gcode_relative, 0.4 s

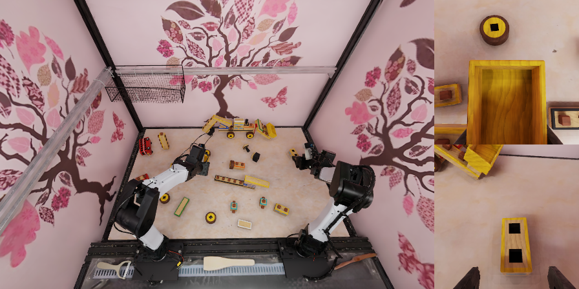R 449 -421 63, 84 18 -52, 21 -98 -1, 59. L 373 134 98, 56 -17 -81, -26 -97 2, 52. Camera -123 63 887, 63 -1 -77, -2 -100 0

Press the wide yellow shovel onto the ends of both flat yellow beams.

T1 G91 G1 X-0.6 Y-1.8 Z0.1 A0.0 B0.0 C0.0 S59.9
T2 G91 G1 X13.6 Y40.2 Z-2.0 A0.4 B0.2 C5.6 S38.1
